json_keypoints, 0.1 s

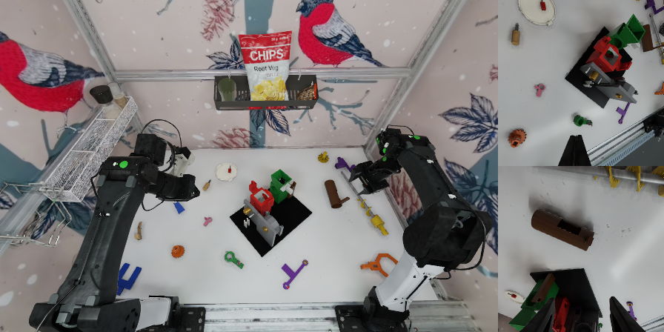R 375 -330 174, 14 22 -96, -92 -33 -21, 53. L 289 222 279, 33 -43 -84, -23 -90 37, 0. Camera -51 62 798, 65 0 -76, -1 -100 -1
{"right": {"points": [357.7, -356.6, 290.1, 408.3, -318.1, 182.0, 341.3, -342.3, 166.6]}, "left": {"points": [249.8, 273.6, 380.0, 287.1, 212.8, 283.0, 291.7, 230.8, 275.5]}}

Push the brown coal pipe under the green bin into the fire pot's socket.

{"right": {"points": [372.8, -371.6, 270.8, 413.0, -335.8, 158.3, 346.2, -346.7, 151.5]}, "left": {"points": [235.0, 296.4, 401.6, 290.9, 258.8, 301.8, 291.4, 278.2, 296.8]}}
